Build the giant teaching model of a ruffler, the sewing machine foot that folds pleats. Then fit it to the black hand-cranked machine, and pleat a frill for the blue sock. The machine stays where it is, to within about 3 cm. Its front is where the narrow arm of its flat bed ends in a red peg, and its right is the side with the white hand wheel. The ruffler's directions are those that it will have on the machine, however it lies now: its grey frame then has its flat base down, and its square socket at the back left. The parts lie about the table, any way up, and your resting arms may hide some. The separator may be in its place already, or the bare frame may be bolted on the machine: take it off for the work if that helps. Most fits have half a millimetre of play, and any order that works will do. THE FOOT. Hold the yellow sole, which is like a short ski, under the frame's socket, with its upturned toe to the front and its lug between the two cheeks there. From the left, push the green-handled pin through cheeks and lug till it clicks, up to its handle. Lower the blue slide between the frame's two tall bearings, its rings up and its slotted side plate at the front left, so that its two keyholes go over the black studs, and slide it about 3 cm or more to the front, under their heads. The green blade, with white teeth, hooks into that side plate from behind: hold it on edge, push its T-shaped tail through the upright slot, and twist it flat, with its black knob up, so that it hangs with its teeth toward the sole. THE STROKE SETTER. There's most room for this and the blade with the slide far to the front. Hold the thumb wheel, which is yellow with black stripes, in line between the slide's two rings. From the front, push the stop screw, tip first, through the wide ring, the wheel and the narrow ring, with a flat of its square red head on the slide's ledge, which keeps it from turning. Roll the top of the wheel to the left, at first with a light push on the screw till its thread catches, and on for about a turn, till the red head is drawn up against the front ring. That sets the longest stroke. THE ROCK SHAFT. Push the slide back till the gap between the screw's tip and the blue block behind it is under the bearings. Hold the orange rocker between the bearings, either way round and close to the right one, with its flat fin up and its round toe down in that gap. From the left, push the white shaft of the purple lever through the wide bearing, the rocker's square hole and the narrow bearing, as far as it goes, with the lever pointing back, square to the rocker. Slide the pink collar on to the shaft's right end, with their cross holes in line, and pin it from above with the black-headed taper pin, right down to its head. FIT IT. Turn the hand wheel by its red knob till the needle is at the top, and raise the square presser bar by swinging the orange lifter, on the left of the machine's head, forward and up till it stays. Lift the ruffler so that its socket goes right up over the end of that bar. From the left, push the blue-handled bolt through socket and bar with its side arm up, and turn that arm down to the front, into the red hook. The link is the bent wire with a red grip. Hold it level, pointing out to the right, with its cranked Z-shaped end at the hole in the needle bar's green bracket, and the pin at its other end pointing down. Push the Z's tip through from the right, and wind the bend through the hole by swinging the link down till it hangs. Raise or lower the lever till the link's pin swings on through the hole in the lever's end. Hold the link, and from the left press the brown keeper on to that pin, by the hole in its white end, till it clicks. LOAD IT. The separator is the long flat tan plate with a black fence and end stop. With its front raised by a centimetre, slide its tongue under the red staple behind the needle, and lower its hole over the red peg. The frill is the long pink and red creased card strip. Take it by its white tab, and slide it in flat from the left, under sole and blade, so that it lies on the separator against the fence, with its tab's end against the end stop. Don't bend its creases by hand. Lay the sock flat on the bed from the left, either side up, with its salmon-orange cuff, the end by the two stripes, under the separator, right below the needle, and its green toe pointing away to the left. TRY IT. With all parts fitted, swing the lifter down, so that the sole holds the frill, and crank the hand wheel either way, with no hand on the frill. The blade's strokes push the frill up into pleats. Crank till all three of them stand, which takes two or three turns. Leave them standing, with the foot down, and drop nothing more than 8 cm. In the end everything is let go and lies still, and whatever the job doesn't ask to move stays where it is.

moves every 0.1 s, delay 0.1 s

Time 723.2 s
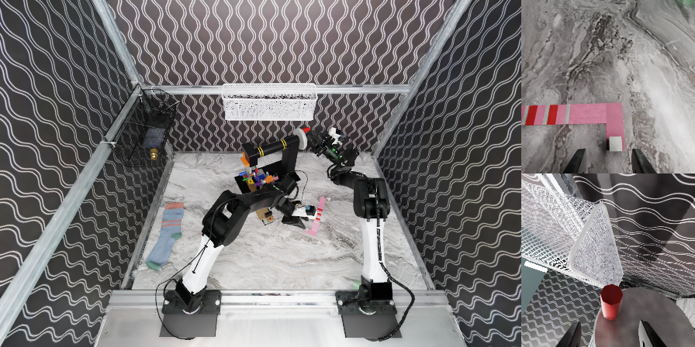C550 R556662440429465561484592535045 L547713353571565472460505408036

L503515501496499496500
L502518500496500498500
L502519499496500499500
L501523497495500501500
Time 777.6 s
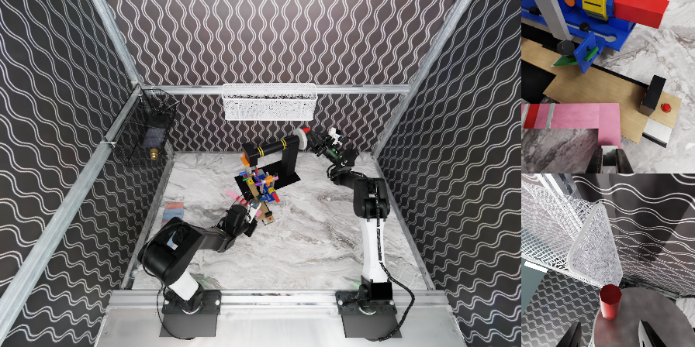C550 R556662440429465561484592535044 L492715364545562565579507439011

L502499492501521500500
L501500492501522500500
L501502491500520501500
L501503492499519501500
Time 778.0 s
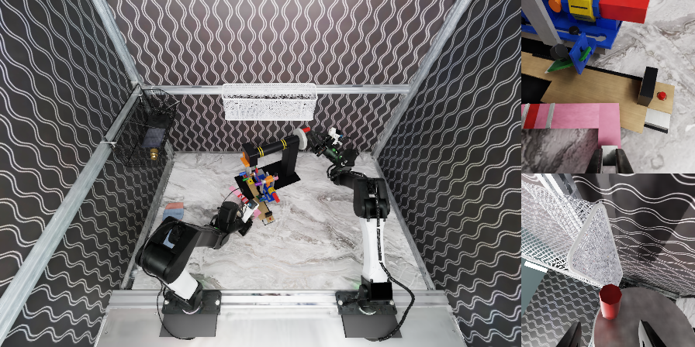C550 R556662440429465561484592535044 L490715364555560558568509427011

L502503492499518501500
L503502495498517500500
L504502496498517500500
L505503495497517500500
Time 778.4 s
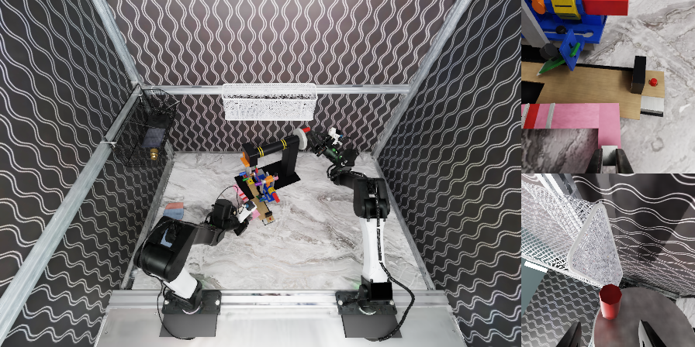C550 R556662440429465561484592535044 L488715363562560551557510419011

L505506493496517500500
L504508492496516500500
L504508492496516500500
L504507492496516500500
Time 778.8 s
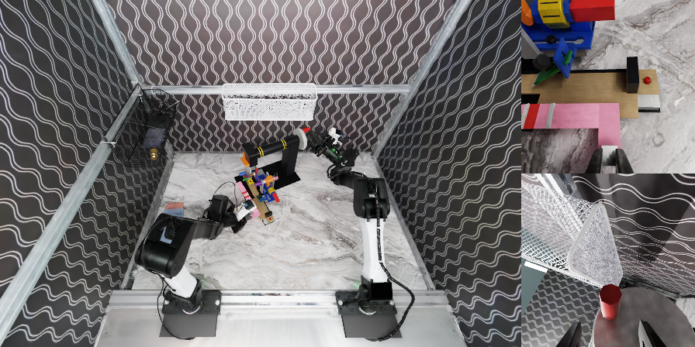C550 R556662440429465561484592535044 L488714364567560544548511413011

L503505495496513500500
L503504498496509499500
L502504499495505499500
L503505497495504499500
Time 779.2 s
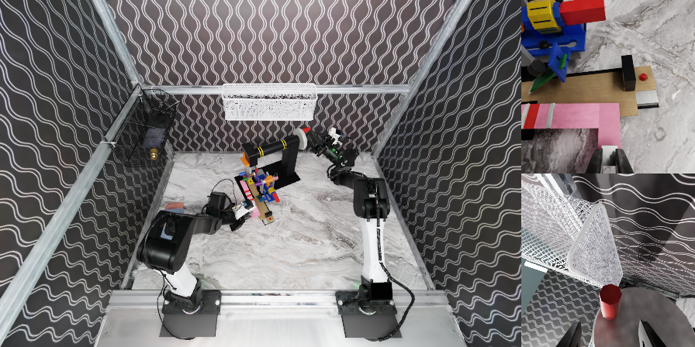C550 R556662440429465561484592535044 L488714365570560538539513409011

L503505497495503499500
L504505496495503498500
L504505496495502498500
L504505496495502498500
